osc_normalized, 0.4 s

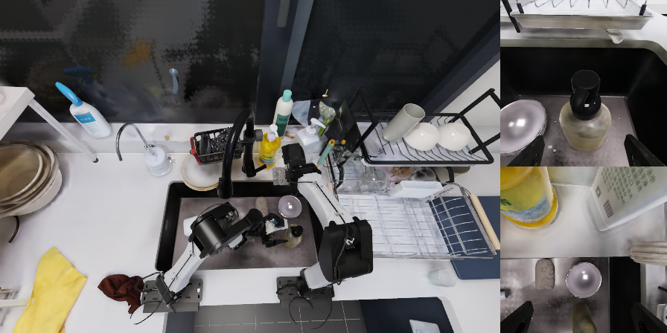R 392 -203 310, 44 -15 -89, -3 -99 15, 94. L 206 -180 175, 3 -93 -37, -100 -3 0, 78. Camera -3 4 1079, 50 -5 -87, -3 -100 4

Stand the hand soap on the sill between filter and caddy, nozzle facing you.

[-0.001, -0.002, 0.001, 0.001, -0.001, -0.003, -1.00, 0.002, -0.026, -0.019, 0.014, 0.009, 0.008, -0.65]
